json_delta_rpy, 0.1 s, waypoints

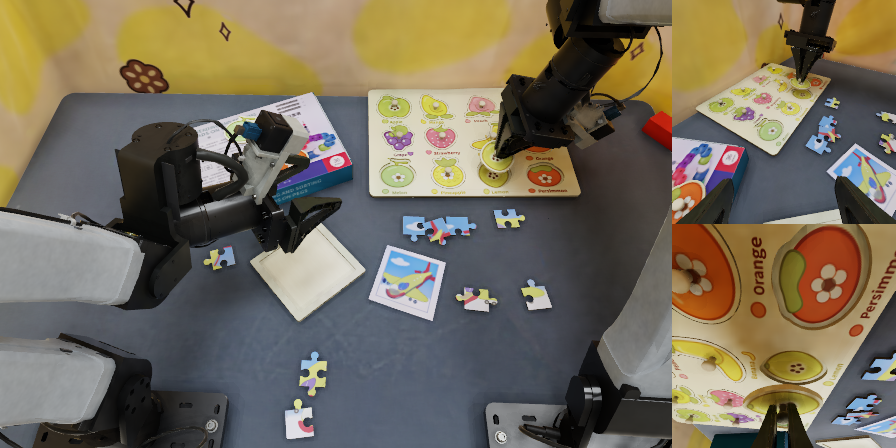R 375 -204 51, 2 29 -96, -99 -10 -5, 9. L 259 51 113, 52 -80 -29, -83 -55 1, 72. Camera -84 0 564, 54 5 -84, 4 -100 -3

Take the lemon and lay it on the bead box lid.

{"right": {"position": {"x": -0.4, "y": 10.0, "z": 50.0}, "rotation": {"roll": 0.1, "pitch": -0.2, "yaw": -0.1}, "grip": 0.05}, "left": {"position": {"x": -0.6, "y": -0.8, "z": 0.8}, "rotation": {"roll": 0.3, "pitch": -0.6, "yaw": -0.4}, "grip": 0.80}}
